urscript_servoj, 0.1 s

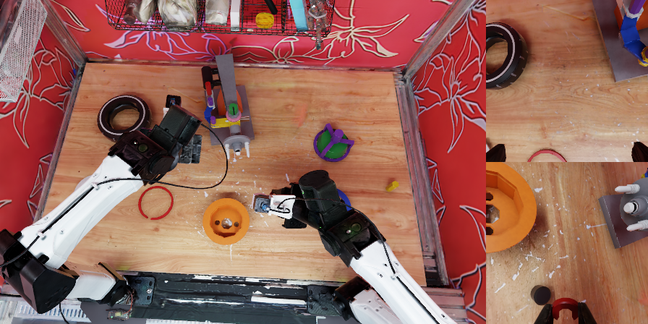R joints 34 61 44 -30 -13 -53, 235 -106 155, 44 54 -72, 88 -13 45, 21. L joints -34 91 83 -56 -26 -24, 352 158 199, 57 16 -81, 1 -98 -18, 93. Camera 24 -38 890, 38 2 -93, 5 -100 -1
servoj([0.5908, 1.0601, 0.7720, -0.5317, -0.2239, -0.9202]) # right
rq_move(198) # right
servoj([-0.5896, 1.5967, 1.4501, -0.9755, -0.4598, -0.4274]) # left
rq_move(2) # left

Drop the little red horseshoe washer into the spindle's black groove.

servoj([0.6518, 1.0527, 0.7199, -0.2234, -0.1278, -0.6492]) # right
rq_move(255) # right
rq_move(0) # left
